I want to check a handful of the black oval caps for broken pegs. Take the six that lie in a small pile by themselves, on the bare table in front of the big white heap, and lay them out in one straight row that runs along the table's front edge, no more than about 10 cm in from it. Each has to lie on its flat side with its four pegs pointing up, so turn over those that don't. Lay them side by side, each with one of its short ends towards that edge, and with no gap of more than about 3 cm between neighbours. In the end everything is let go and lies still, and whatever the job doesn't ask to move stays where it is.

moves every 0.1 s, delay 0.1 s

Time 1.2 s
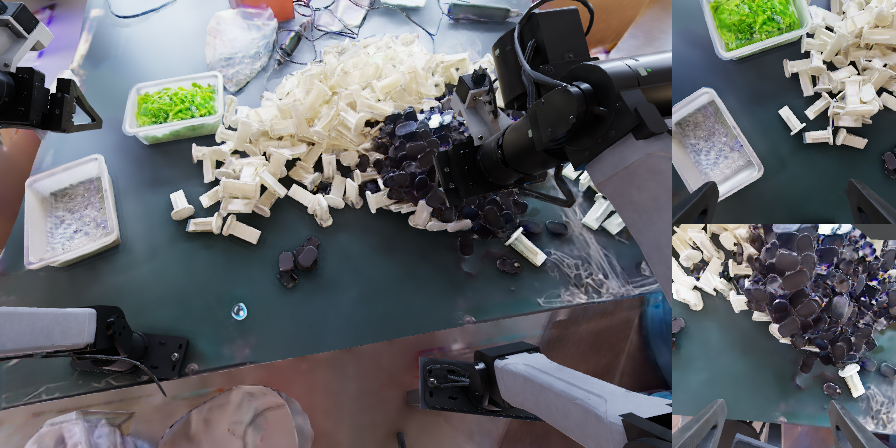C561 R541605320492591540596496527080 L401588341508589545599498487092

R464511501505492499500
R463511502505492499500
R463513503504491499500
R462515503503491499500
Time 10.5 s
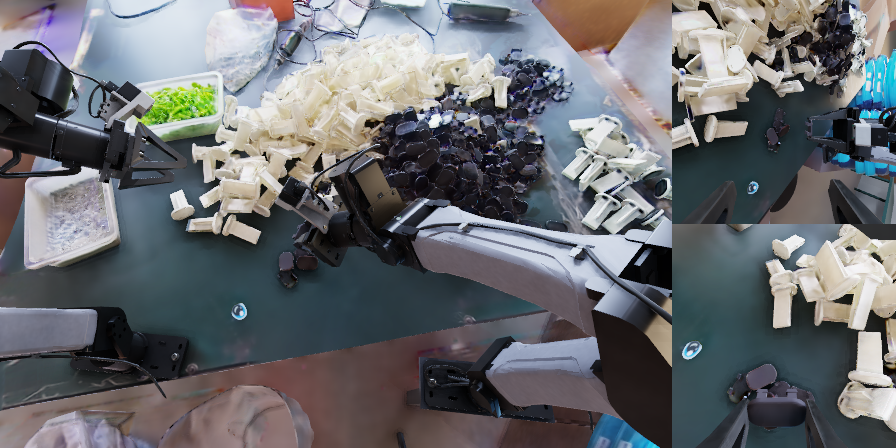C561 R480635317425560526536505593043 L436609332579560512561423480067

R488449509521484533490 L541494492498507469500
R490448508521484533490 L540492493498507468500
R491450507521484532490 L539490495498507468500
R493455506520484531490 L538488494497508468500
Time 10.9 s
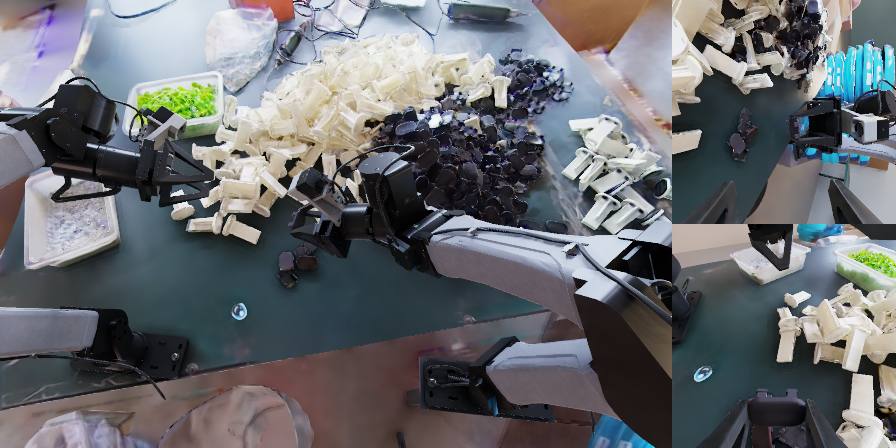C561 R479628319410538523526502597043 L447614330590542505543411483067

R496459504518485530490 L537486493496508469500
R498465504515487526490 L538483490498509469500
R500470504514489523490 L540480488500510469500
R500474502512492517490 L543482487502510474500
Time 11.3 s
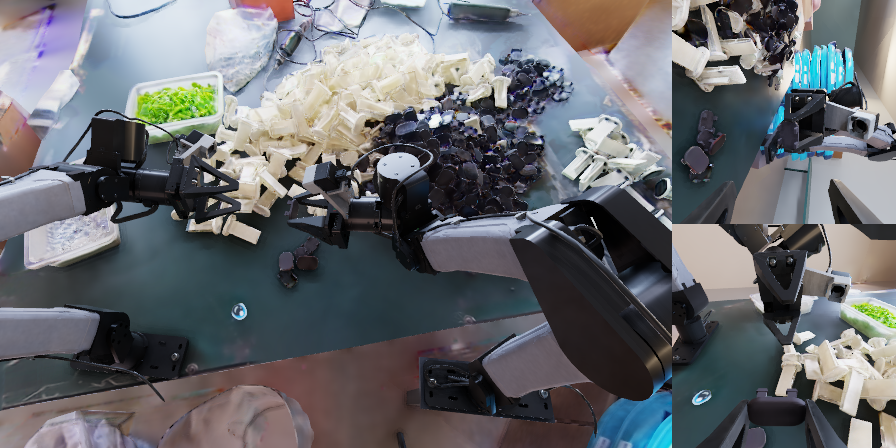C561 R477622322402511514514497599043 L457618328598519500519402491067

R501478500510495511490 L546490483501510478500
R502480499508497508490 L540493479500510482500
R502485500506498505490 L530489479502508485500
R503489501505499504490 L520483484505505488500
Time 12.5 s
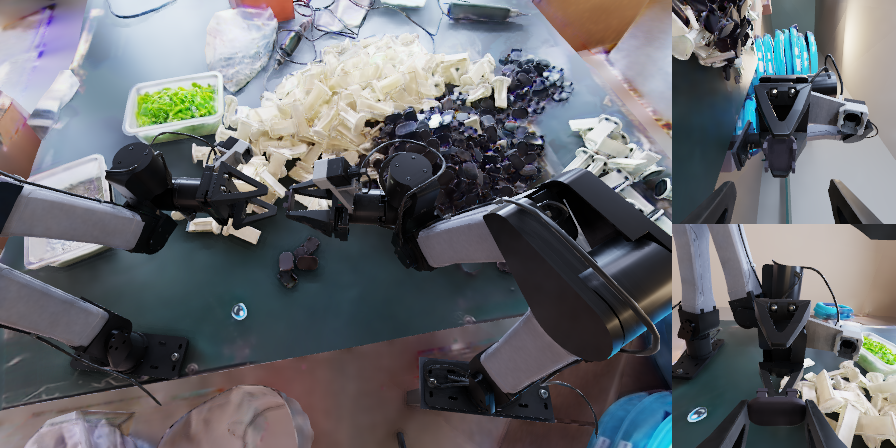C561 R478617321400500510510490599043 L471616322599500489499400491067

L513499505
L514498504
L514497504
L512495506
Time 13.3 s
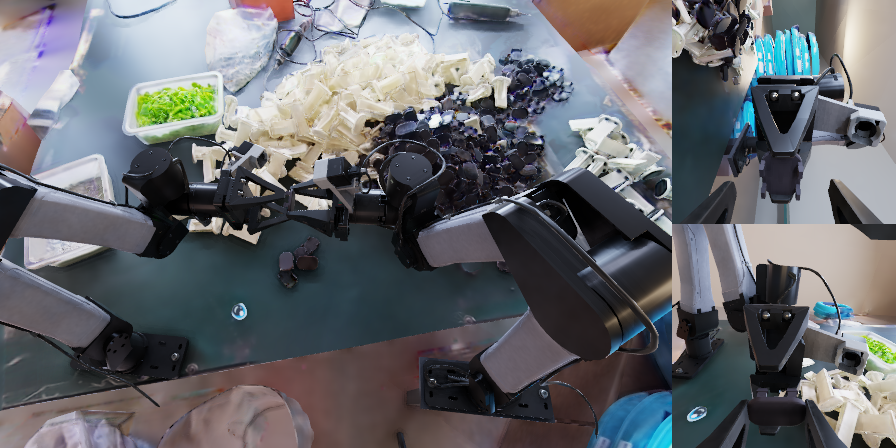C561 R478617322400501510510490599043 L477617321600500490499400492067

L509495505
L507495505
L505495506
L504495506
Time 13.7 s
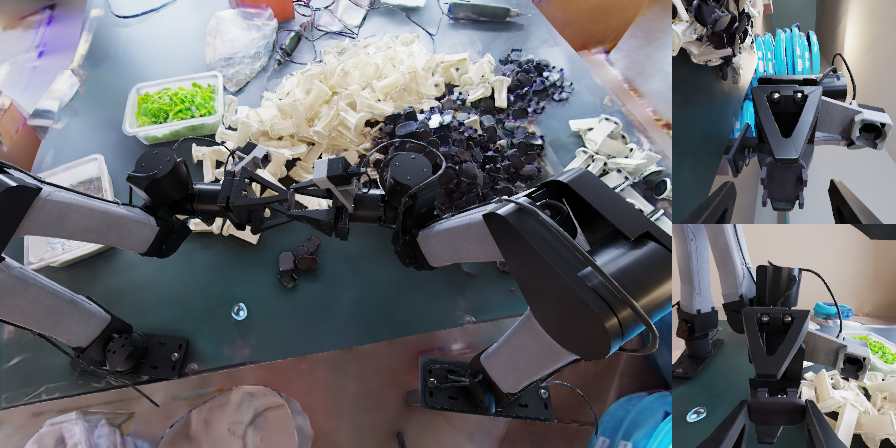C561 R478617322400500510510490599043 L479617321599500490499400492067

L504494506503499499500
L504494506503499499500
L503495505
L502498502
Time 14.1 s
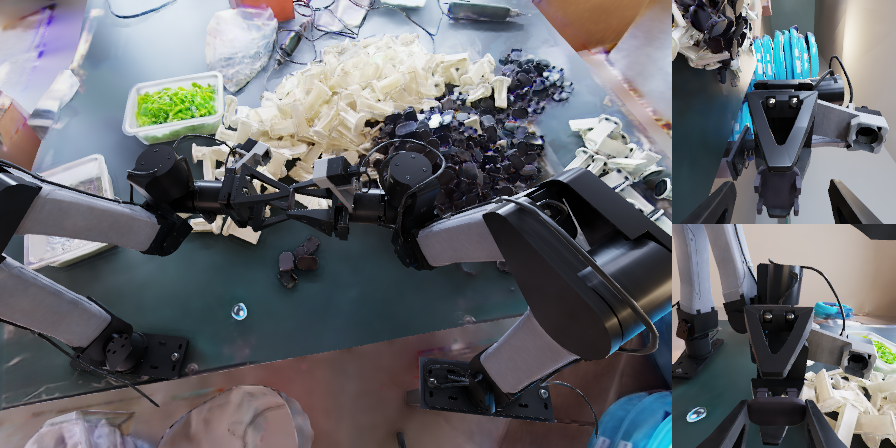C561 R478617322400501510510491599043 L479616322600499490498400490067

L500501501
hold
hold
hold
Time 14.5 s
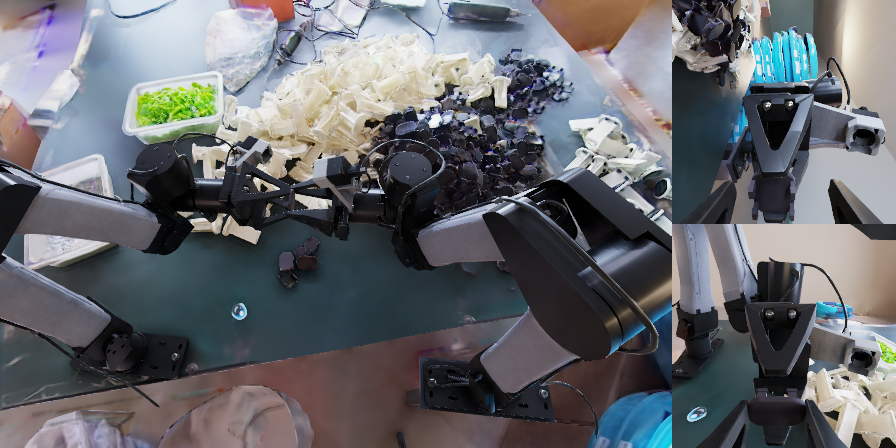C561 R478617322400501510510491599043 L480616322600499490498401490067

hold
hold
hold
hold
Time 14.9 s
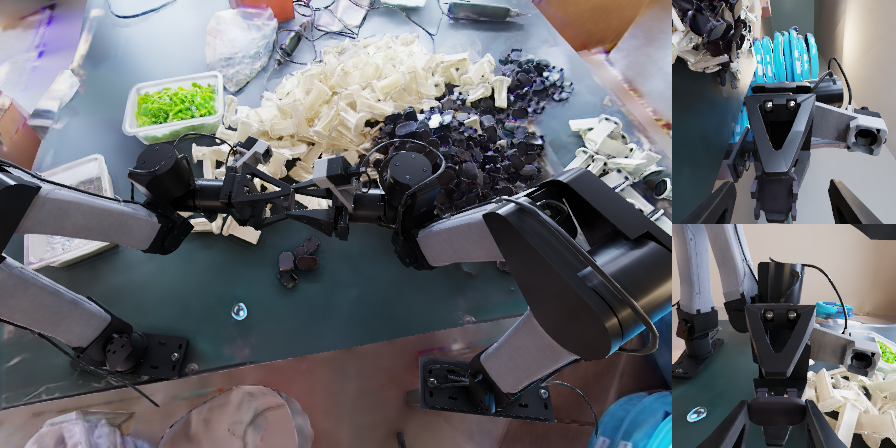C561 R478617322400501510510491599043 L480616322600500490499401490067

L500500500500501500460
L500500499500501500460
L500500499500501500470
L500497499501501499491
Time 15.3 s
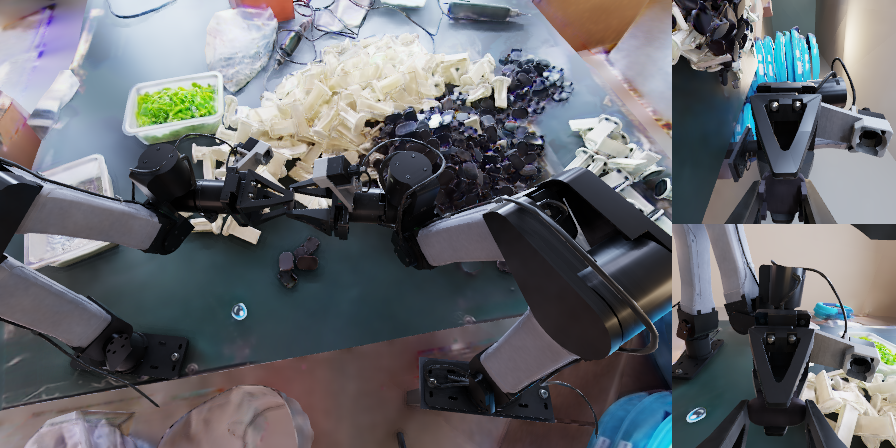C561 R477616322400500510510490599043 L480617322600500490499400491027

L500497499501501499492
L500497499501501499492
L500497499501500499492
R500501500500501500521 L500497500
R500502500500501500521 L500497500
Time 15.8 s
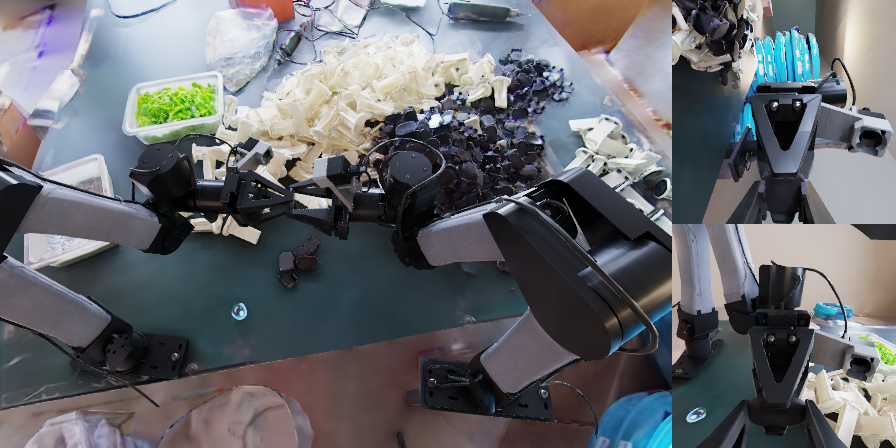C561 R477617322400500510510490599048 L480617322600500490499400490027

R500501500500501500514 L500498500
hold
hold
hold
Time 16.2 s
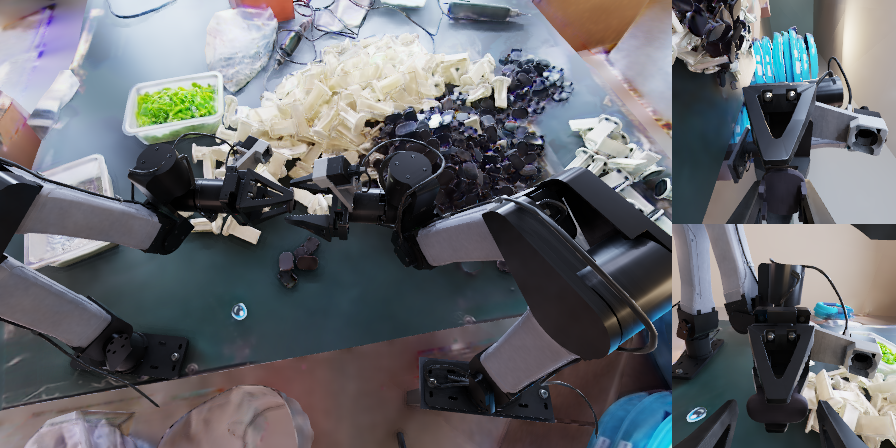C561 R477617322400500510510490599062 L480616322600499490498401489027

R506502497500499500500 L494504500498500502490
R512502496499498499500 L488507500496501503490
R524508494498497496500 L482515493495499511490
R534511493498496494500 L477522486493497519490
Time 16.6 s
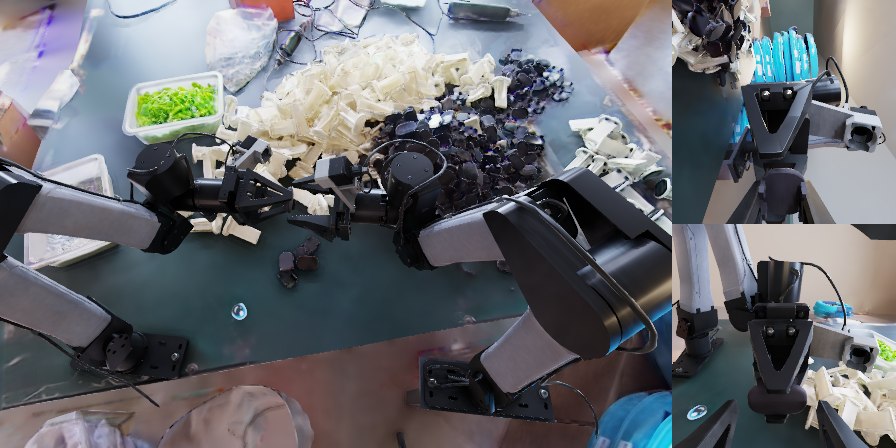C561 R480619323401502511511493599062 L478617323600501491500400491027

R541511490501494491500 L479522479494497522490
R543511487503492489500 L483528477494497524490
R539512484503490488500 L487536481491496525490
R539513483501489486500 L489534483492495525490
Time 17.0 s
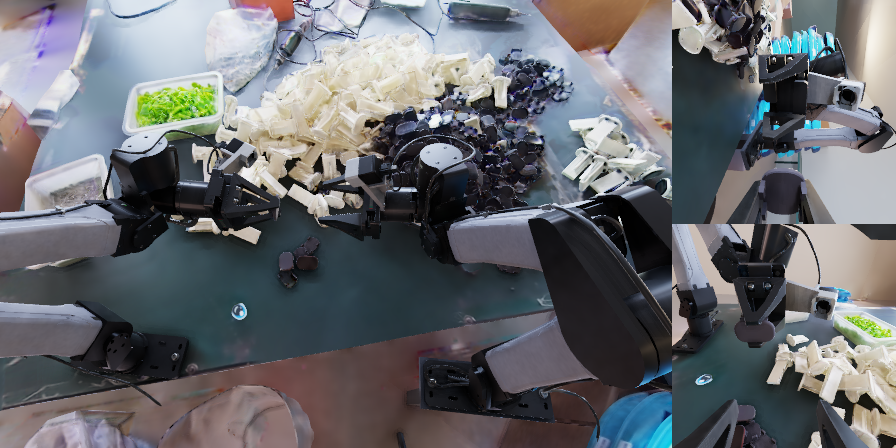C561 R494623323402513512511491599062 L473618319598518495517402492027

R539511485500489485500 L490528481494496524490
R539509483499489486500 L491522482496496522490
R540507486498491487500 L490522481497496524490
R541505490497492488500 L489523479497495527490
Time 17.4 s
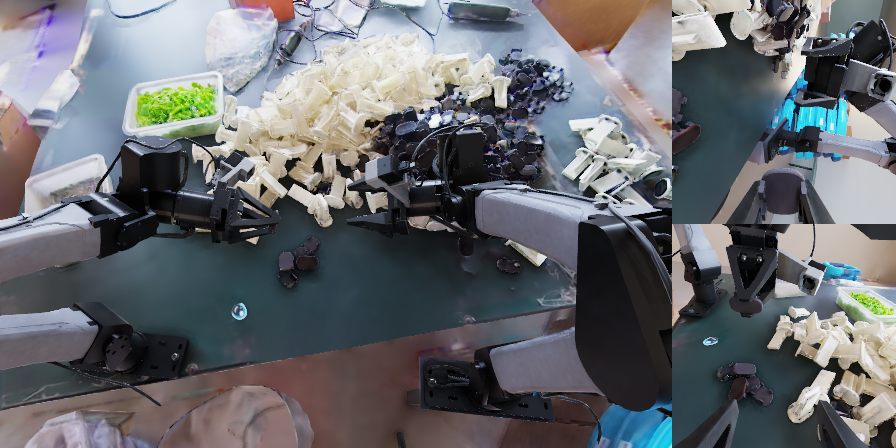C561 R504626325404528508505486599062 L472623314593537497537407496027

R530504488495493492500 L487523477497494529490
R516503483495494496500 L485523477497494530490
R504500478495494499500 L483524477496493531490
R500497484496496501500 L482524478496492532490
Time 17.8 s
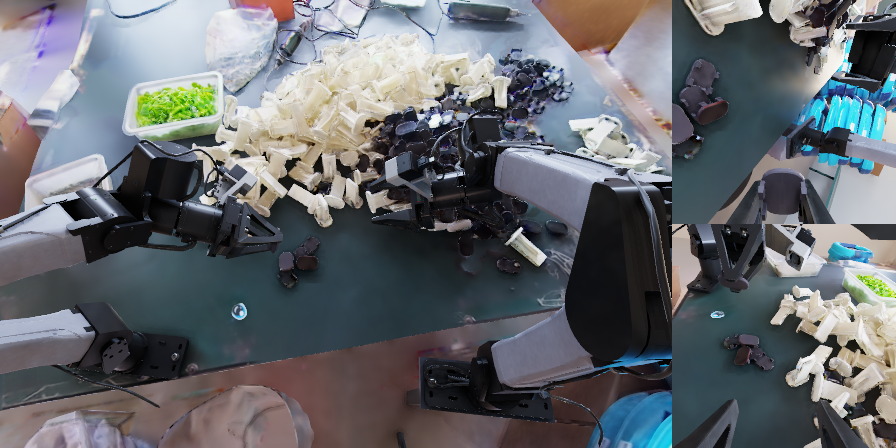C561 R512628325407536504500487599062 L472627308581558499558419498027

R499495490497498502500 L481524478496492532490
R499494494497498503500 L479523479496491532490
R499493496498499503500 L478523480496490532490
R499493497498499503500 L477525479495490533490
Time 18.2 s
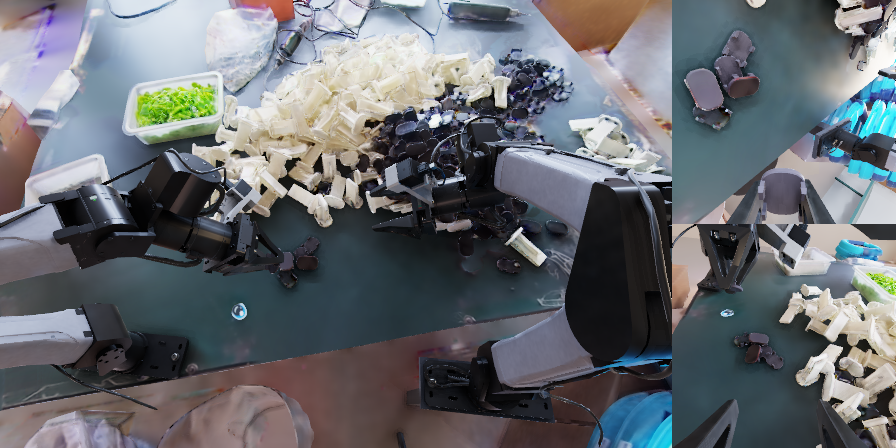C561 R512628323407537502498489599062 L472630301566575500575434500027

R499494499499500503500 L476526479495490533490
R499495500 L475525480495490533490
R499496501 L475524480496490533490
R499497501 L475522480497490534490
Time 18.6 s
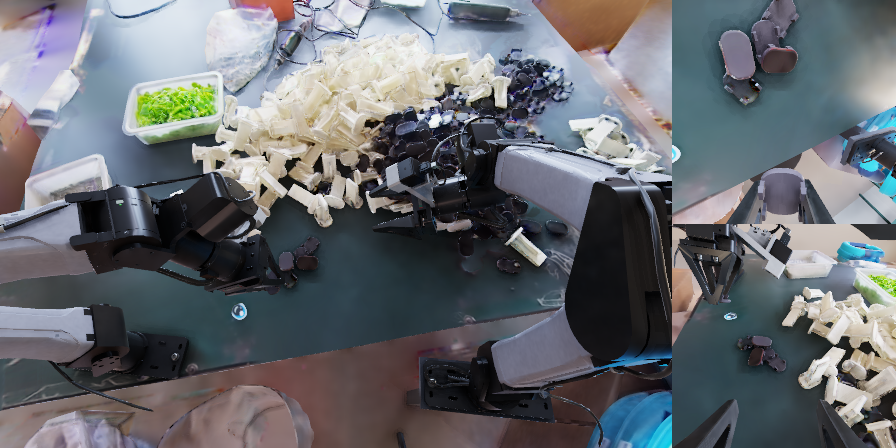C561 R512627322406535501497490599062 L471636293542591499591459507027

L475522479497491533490
L474522480498491533490
L474526483498493529490
L474530486499494526490
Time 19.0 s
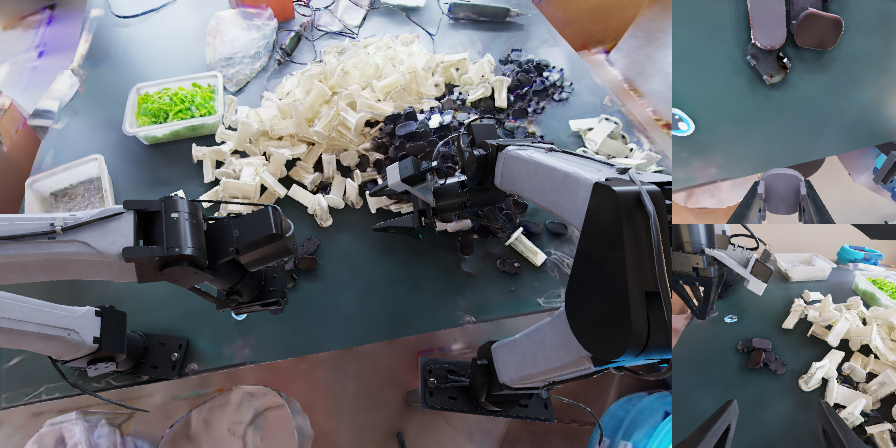C561 R512626322406534501497490599062 L472643286519598498598482511027

L474522492500495520490
L476512496500496515490
L478504499501497511490
L478502500501498510490
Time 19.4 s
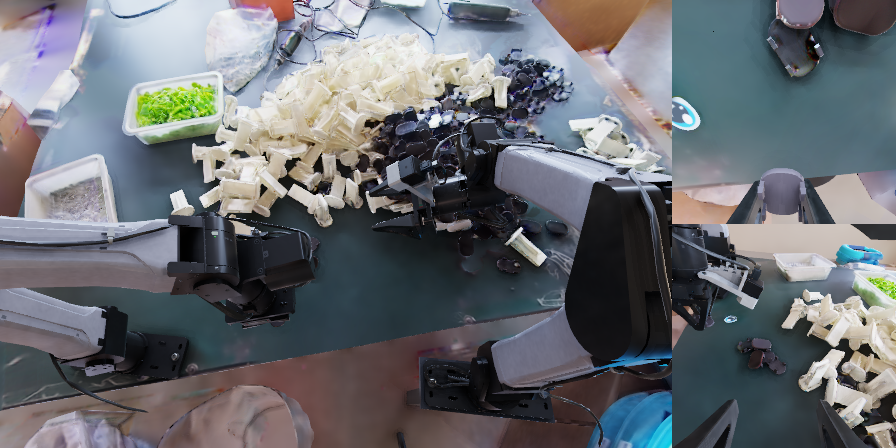C561 R512626322406534501498490599062 L471648284510599497598490515027

L478502500501499510490
L478502499500500510490
L480502499500500509490
L485510499500500507490
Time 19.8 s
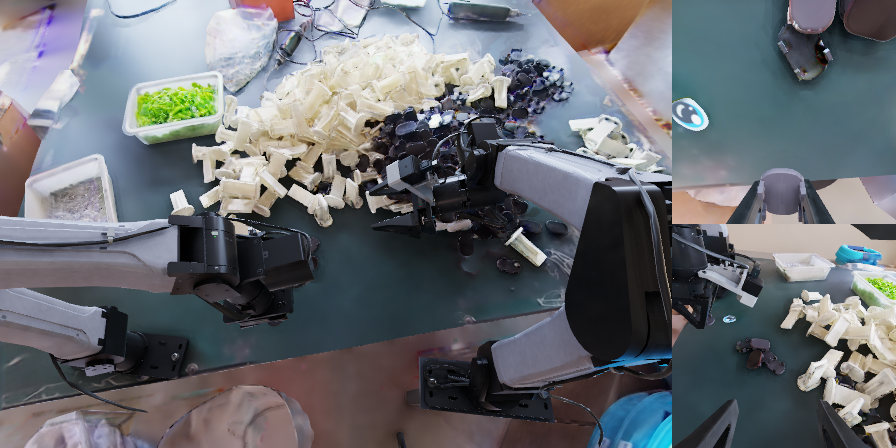C561 R512626323406534502498490599062 L468648285507600498599494515027

L491516499500500504490
L494517499
L494520499
L496520499
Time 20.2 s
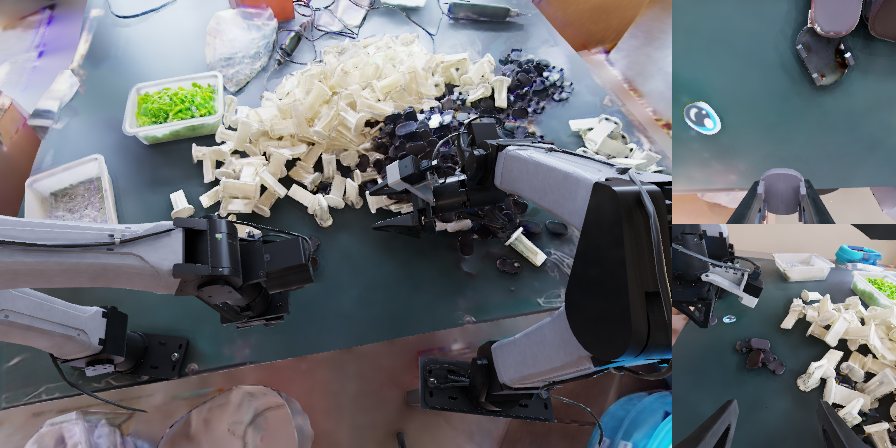C561 R512626323406534502498490599062 L467650285504600498599497515027

L497519499
L498516499
L499514499
L498515499
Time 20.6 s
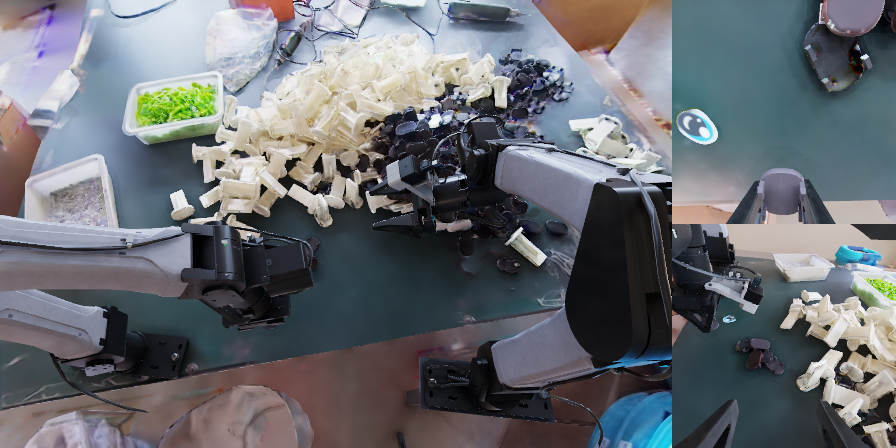C561 R512626323406534502498489599062 L466653285503600498599497515027

L497516499500500501490
L495516498
L496515498499500502490
L496512498
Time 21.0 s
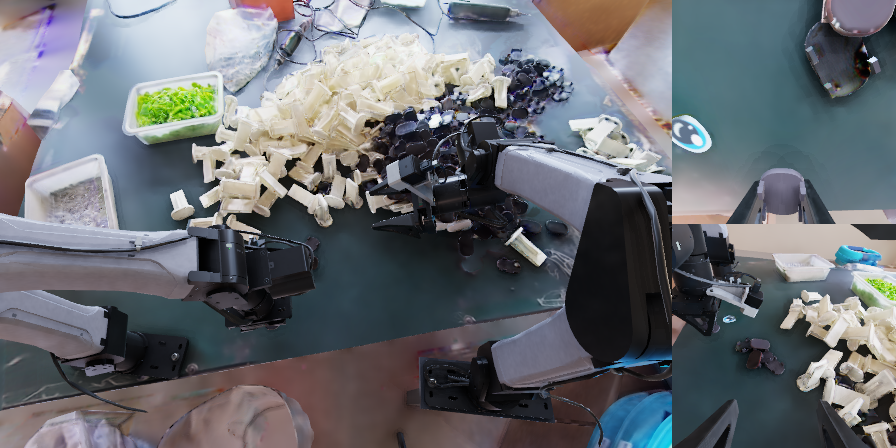C561 R512626323406534502498489599062 L466656285503600499599497516027

L496510498
L496508498
L496508498
L496508498
L496508498
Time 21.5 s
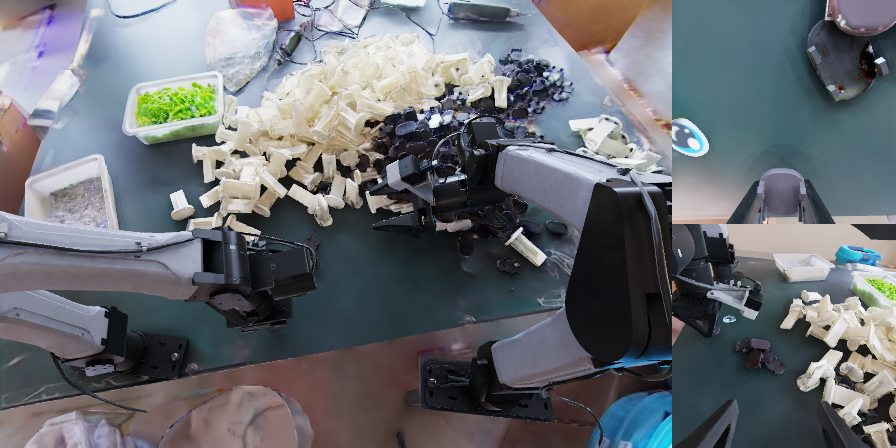C561 R512626323406534502498489599062 L466657285502600499599498516027

L496506498
L498504499
hold
hold
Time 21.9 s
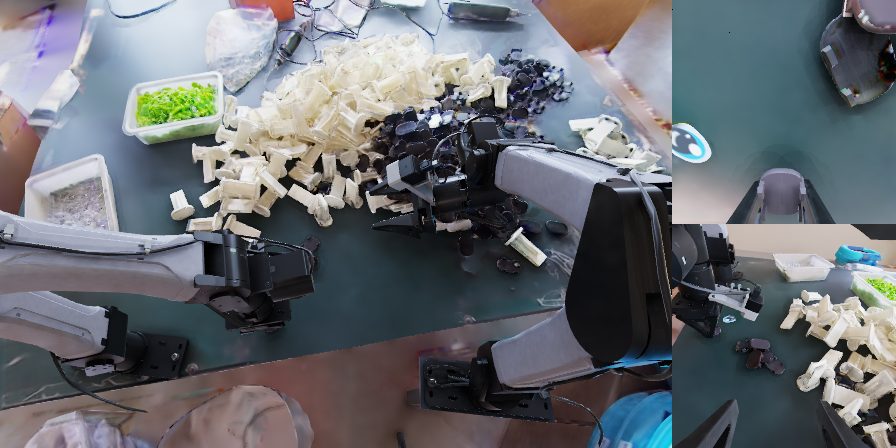C561 R512626323406534502498489599062 L465658284502600498599499516027

hold
hold
hold
L500500499500500500515
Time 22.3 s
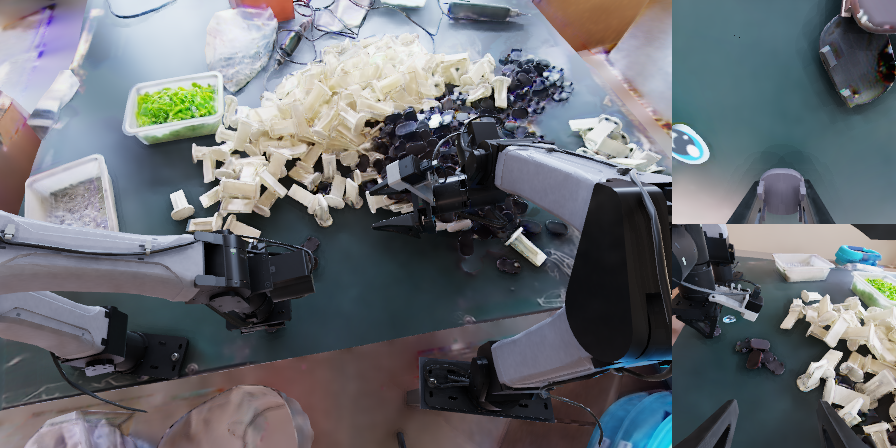C561 R512626323406534502498489599062 L465659284502600498599499516027

L500500499500500500515
L500500499500500500511
hold
hold
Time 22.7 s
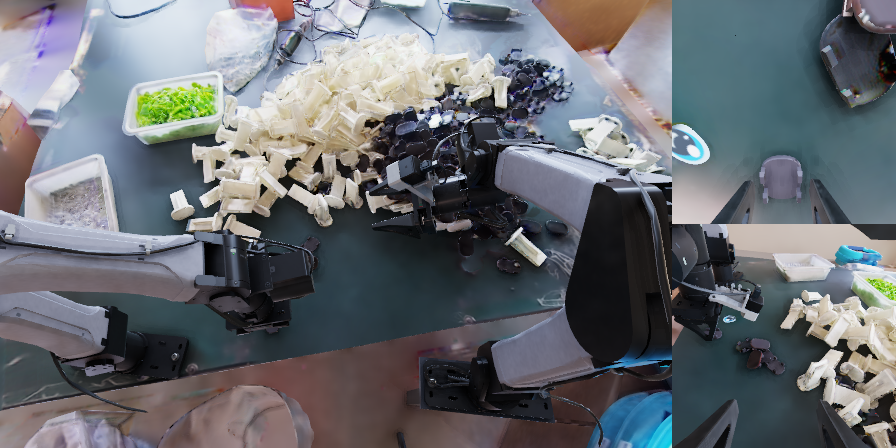C561 R512626323406534502498489599062 L465659284502600498599499516041

hold
R495504500499501494505 L502494500500500498500
R489507501498502488505 L503488501501500495500
R479510500498502481500 L503477501502501491500
R471512499498502476500 L504465502504502487500
